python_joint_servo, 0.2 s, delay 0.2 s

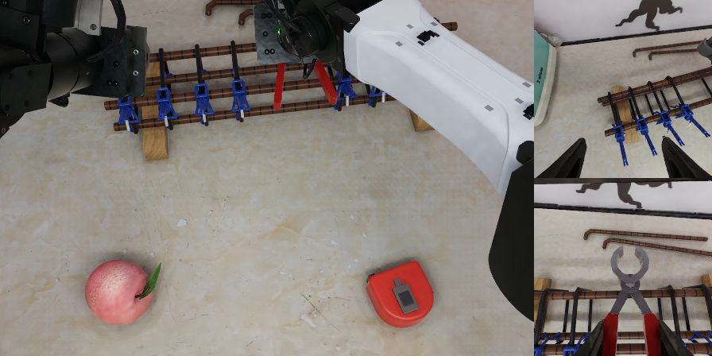R joints 33 126 112 -40 17 21, 503 -35 145, 64 6 -77, 11 -99 1, 49. L joints -20 93 77 -30 -7 -7, 430 171 202, 69 -11 -71, -16 -99 0, 74. Camera 4 -2 710, 47 0 -88, -1 -100 -1
right.servo_j([0.578, 2.202, 1.959, -0.692, 0.294, 0.372])
right.gripper.move(0.049)
left.servo_j([-0.354, 1.621, 1.339, -0.527, -0.125, -0.124])
left.gripper.move(0.074)

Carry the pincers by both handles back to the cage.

right.servo_j([0.588, 2.212, 1.938, -0.687, 0.290, 0.378])
right.gripper.move(0.045)
